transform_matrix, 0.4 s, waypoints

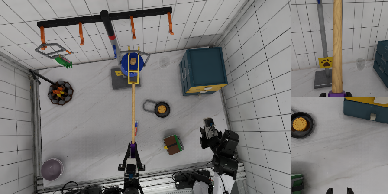R 268 -363 192, 63 12 -77, 18 -98 -1, 17. L 244 -20 368, 98 -17 -4, -17 -98 -2, 20. Camera 283 -74 1164, 19 -3 -98, -14 -99 0
right matrix: 0.760 0.176 0.625 0.268 0.128 -0.984 0.122 -0.363 0.637 -0.012 -0.771 0.192; gripper: 0.017
left matrix: 0.040 -0.174 0.984 0.244 -0.032 -0.984 -0.173 -0.020 0.999 -0.025 -0.045 0.368; gripper: 0.020

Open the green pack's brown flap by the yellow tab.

left matrix: 0.030 -0.218 0.976 0.250 0.016 -0.976 -0.218 -0.036 0.999 0.022 -0.025 0.375; gripper: 0.009
